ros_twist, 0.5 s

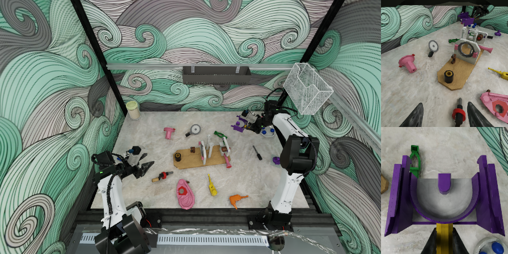R 496 -281 126, 41 38 -83, 83 -53 17, 18. L 231 273 194, 65 -67 -36, -71 -70 1, 58. Camera -132 66 861, 65 1 -76, 1 -100 0

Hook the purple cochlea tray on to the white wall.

right_twist: {linear: {x: -0.056, y: 0.017, z: 0.076}, angular: {x: -0.03, y: -0.04, z: 0.65}}
right_gripper: {position: 0.000}
left_twist: {linear: {x: 0.000, y: 0.000, z: 0.000}, angular: {x: 0.00, y: 0.00, z: 0.00}}
left_gripper: {position: 0.059}
